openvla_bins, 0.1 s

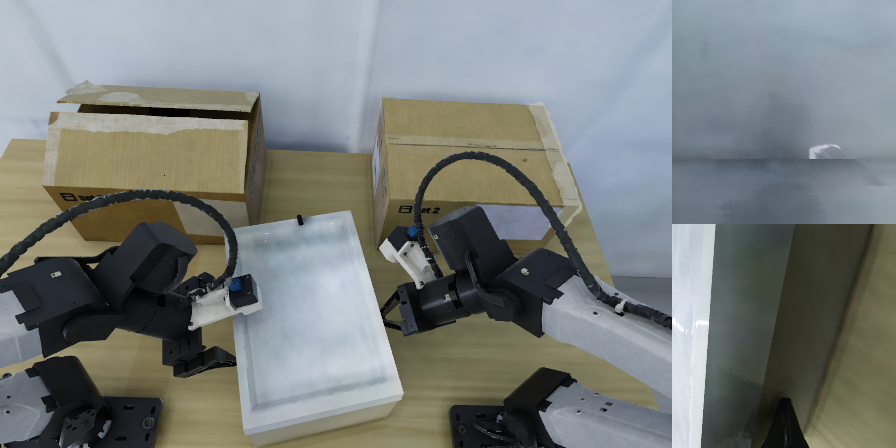R 68 138 655, -70 36 62, 68 3 74, 0. L -153 155 637, 53 39 75, 21 80 -56, 81. Camera 720, 6 -56 -83

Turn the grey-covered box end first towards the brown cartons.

128 128 127 130 128 130 0 127 127 131 128 131 132 219
